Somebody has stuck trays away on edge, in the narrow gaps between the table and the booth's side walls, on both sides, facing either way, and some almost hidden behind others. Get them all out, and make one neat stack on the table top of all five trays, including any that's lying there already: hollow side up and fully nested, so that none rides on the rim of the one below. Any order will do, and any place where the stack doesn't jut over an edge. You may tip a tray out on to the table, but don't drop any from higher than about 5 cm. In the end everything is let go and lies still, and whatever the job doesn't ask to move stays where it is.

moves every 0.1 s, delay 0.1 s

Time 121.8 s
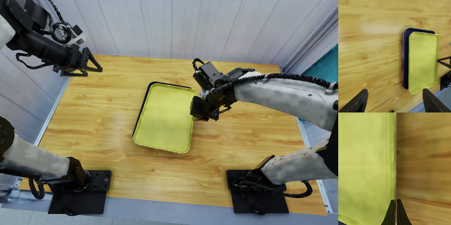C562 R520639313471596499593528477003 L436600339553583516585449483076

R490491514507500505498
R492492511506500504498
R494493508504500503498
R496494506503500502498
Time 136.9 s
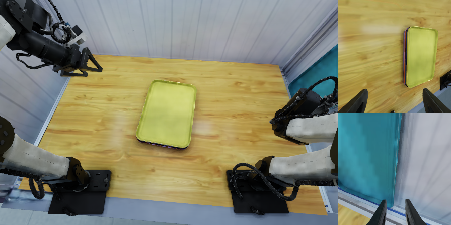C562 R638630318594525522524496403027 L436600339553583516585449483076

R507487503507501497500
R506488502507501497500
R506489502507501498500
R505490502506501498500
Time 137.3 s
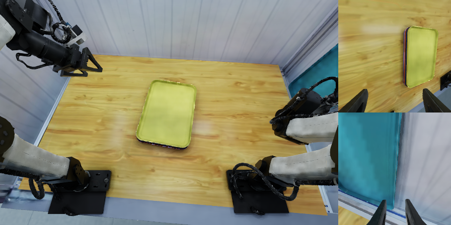C562 R639629318595523522523499403027 L436600339553583516585449483076

R504493503504500499500
R502495503503500499500
R502496503
R501497502
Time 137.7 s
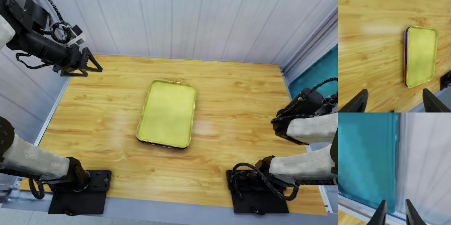C562 R640628319595521523523501403027 L436600339553583516585449483076

R501497502
R501498502
hold
hold
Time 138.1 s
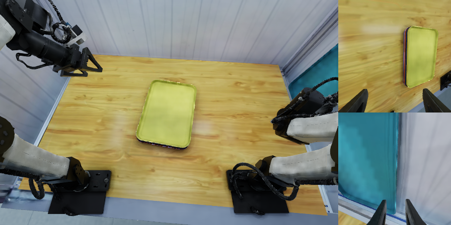C562 R640627319595521523523502403027 L436600339553583516585449483076

hold
hold
R503501500500500499500
R506501501
R511500503501500497500
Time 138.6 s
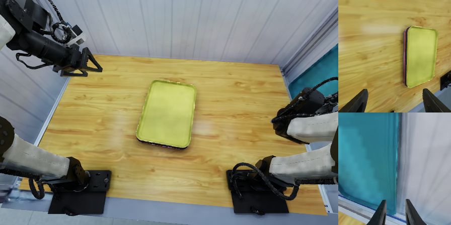C562 R641628319595521523523502403027 L436600339553583516585449483076

R514498505502499495500
R511496505502498495500
R510493505502498495500
R509491506503498495500
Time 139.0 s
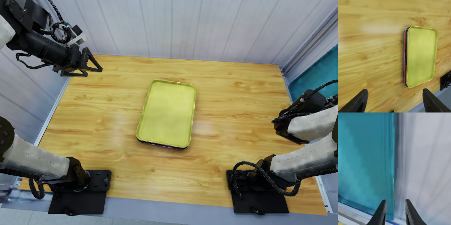C562 R645629319596519522522502402027 L436600339553583516585449483076

R509493506502498495500
R508496505501498496500
R508496505500498497500
R507495504
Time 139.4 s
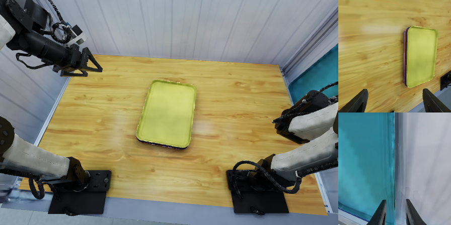C562 R648629320596515523522503403027 L436600339553583516585449483076

R506496504
R504498503
R502500503
R501500502
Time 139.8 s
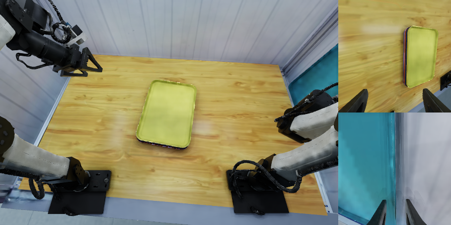C562 R650628321596514523523504403027 L436600339553583516585449483076

hold
hold
hold
R501500501499499499490
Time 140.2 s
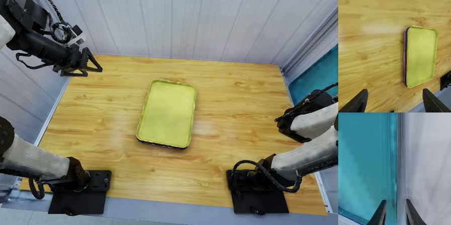C562 R650628322596514524523504403027 L436600339553583516585449483076

R502500502499500499490
R502500502500500500479
R501499501500500500483
hold
